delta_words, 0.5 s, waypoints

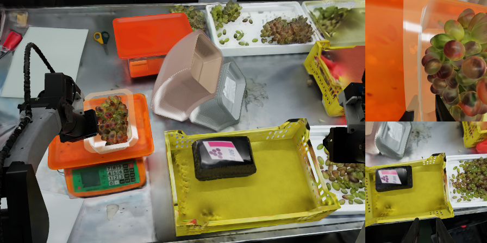R 342 512 288, 1 85 53, 100 -1 0, 24. L -221 711 419, 18 91 37, 95 -26 19, 24. Camera 878, 4 84 54, 100 -5 0

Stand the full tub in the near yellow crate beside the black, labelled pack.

R right 8 up 3 near 3 ccw 2 tipleft 1 L right 1 down 4 away 3 ccw 1 close 1
